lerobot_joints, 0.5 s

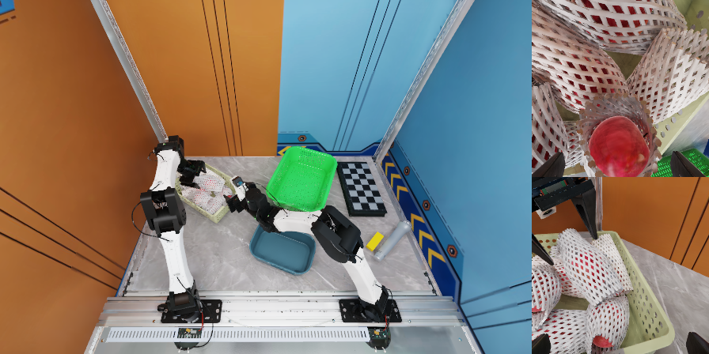R joints 53 128 87 29 14 -1, 418 181 142, 76 61 -23, 64 -77 8, 95. L joints 11 132 129 -76 20 -64, 493 343 124, 24 -30 -92, 91 -25 32, 77. Camera -135 50 879, 65 0 -76, 0 -100 0
{"right_j1.pos": 52.9, "right_j2.pos": 128.0, "right_j3.pos": 87.4, "right_j4.pos": 29.0, "right_j5.pos": 13.8, "right_j6.pos": -1.3, "right_grip.pos": 95, "left_j1.pos": 11.0, "left_j2.pos": 132.1, "left_j3.pos": 129.3, "left_j4.pos": -75.7, "left_j5.pos": 20.0, "left_j6.pos": -63.5, "left_grip.pos": 77}

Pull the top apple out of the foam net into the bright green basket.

{"right_j1.pos": 52.9, "right_j2.pos": 128.0, "right_j3.pos": 87.4, "right_j4.pos": 29.0, "right_j5.pos": 13.8, "right_j6.pos": -1.3, "right_grip.pos": 94, "left_j1.pos": 11.1, "left_j2.pos": 133.7, "left_j3.pos": 127.0, "left_j4.pos": -71.7, "left_j5.pos": 20.5, "left_j6.pos": -63.5, "left_grip.pos": 76}
